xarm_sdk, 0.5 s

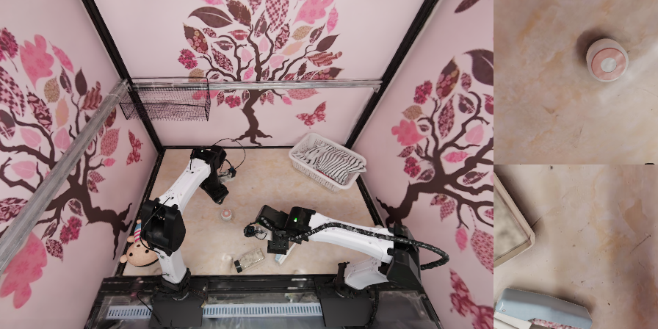R 155 -45 134, 23 15 -96, 97 -8 22, 84. L 314 183 165, 0 -2 -100, -73 -69 1, 70. Camera -116 58 897, 63 -1 -77, -1 -100 0
right.set_servo_cartesian([155.3, -45.4, 134.0, 167.2, -9.7, 87.4])
right.set_gripper_position(765)
left.set_servo_cartesian([313.5, 183.2, 165.4, 179.2, -0.5, -46.7])
left.set_gripper_position(637)

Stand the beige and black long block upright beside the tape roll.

right.set_servo_cartesian([93.5, 37.6, 116.1, 180.1, 3.5, 112.2])
right.set_gripper_position(762)
left.set_servo_cartesian([316.0, 179.3, 183.0, 180.2, -3.6, -47.4])
left.set_gripper_position(630)
